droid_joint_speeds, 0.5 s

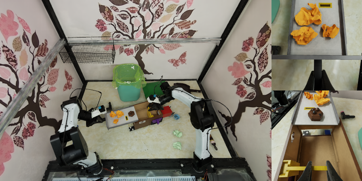R joints 19 119 93 -57 -58 -82, 345 -34 132, -22 82 -53, 97 26 0, 26. L joints 22 85 66 -77 36 97, 248 294 153, 13 -57 -81, -96 -27 3, 12. Camera -124 62 889, 64 0 -76, -2 -100 -1

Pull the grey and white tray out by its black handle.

[-0.01, 0.01, 0.01, -0.02, 0.00, -0.02, 1.00, 0.00, -0.01, 0.00, 0.01, 0.01, 0.00, 1.00]
